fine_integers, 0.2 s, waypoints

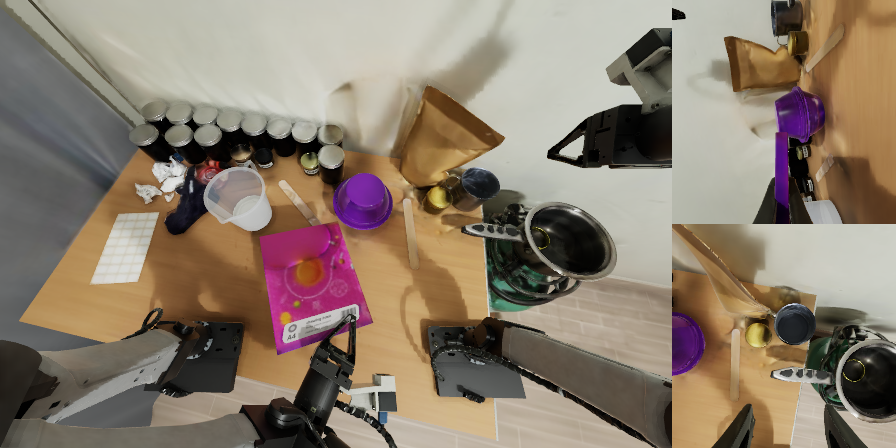R 287 -355 312, 48 0 -88, 1 -100 1, 51. L 44 -25 148, 88 -44 -17, -13 13 -98, 8. Camera 57 -2 572, 38 1 -92, 2 -100 0
28677,-35513,31188,30421,158,7704,5140,4422,-2469,14791,-9913,17164,-13899,767

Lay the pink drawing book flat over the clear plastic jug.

28656,-35528,31205,30414,149,7711,5181,7360,-1554,17531,-10384,16006,-14031,0
